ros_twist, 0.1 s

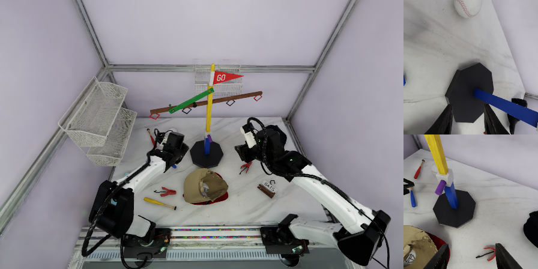R 309 -116 274, 73 36 -58, 46 -89 3, 55. L 376 162 150, 68 -17 -71, 54 -54 65, 38. Camera -130 74 885, 64 -2 -77, -1 -100 1

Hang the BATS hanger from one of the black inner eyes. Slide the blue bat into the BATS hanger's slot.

right_twist: {linear: {x: -0.057, y: -0.108, z: -0.080}, angular: {x: -0.20, y: 0.49, z: 0.19}}
right_gripper: {position: 0.062}
left_twist: {linear: {x: 0.030, y: 0.103, z: -0.042}, angular: {x: 0.39, y: 0.34, z: 0.12}}
left_gripper: {position: 0.034}
